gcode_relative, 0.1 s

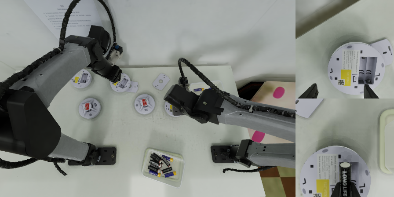R 210 -76 60, 36 1 -93, 6 -100 1, 13. L 346 228 86, 17 -10 -98, -48 -88 1, 63. Camera 43 73 624, 33 -1 -94, -2 -100 0

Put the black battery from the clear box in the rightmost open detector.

T1 G91 G1 X-1.0 Y-0.3 Z-1.6 A0.0 B0.0 C0.0 S8.3
T2 G91 G1 X0.0 Y0.0 Z0.0 A0.0 B0.0 C0.0 S62.0
